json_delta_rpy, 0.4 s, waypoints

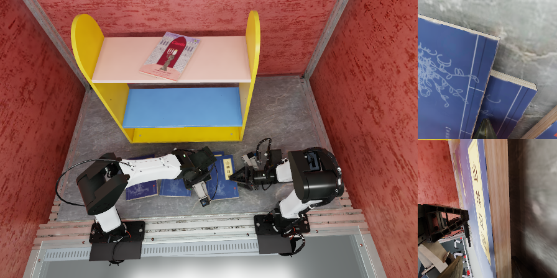R 174 -144 29, 8 93 -36, -8 -35 -93, 45. L 174 -15 27, 7 -22 -97, -28 93 -23, 0. Camera -125 -50 919, 49 0 -87, -4 -100 -2

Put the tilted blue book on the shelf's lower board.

{"right": {"position": {"x": 8.5, "y": 16.3, "z": 25.5}, "rotation": {"roll": -3.0, "pitch": -3.6, "yaw": -1.3}}, "left": {"position": {"x": 0.2, "y": 0.7, "z": -1.7}, "rotation": {"roll": 0.4, "pitch": 0.1, "yaw": 0.1}}}
